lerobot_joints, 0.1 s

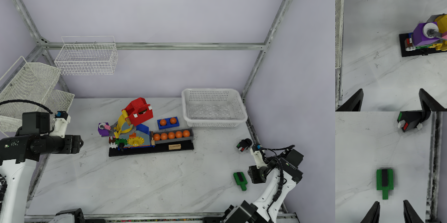R joints -49 61 48 -60 -19 -51, 182 -429 126, 42 1 -91, 8 -100 3, 34. L joints 7 63 80 -75 6 6, 247 318 273, 54 -4 -84, -3 -100 2, 78. Camera -120 -41 891, 65 -2 -76, -2 -100 1
{"right_j1.pos": -49.1, "right_j2.pos": 61.2, "right_j3.pos": 47.9, "right_j4.pos": -60.4, "right_j5.pos": -18.5, "right_j6.pos": -51.1, "right_grip.pos": 36, "left_j1.pos": 6.9, "left_j2.pos": 62.6, "left_j3.pos": 79.7, "left_j4.pos": -74.8, "left_j5.pos": 5.7, "left_j6.pos": 6.4, "left_grip.pos": 83}

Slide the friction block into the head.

{"right_j1.pos": -56.0, "right_j2.pos": 58.4, "right_j3.pos": 41.6, "right_j4.pos": -62.3, "right_j5.pos": -19.4, "right_j6.pos": -59.3, "right_grip.pos": 37, "left_j1.pos": 6.6, "left_j2.pos": 63.8, "left_j3.pos": 79.8, "left_j4.pos": -75.0, "left_j5.pos": 3.7, "left_j6.pos": 5.5, "left_grip.pos": 83}
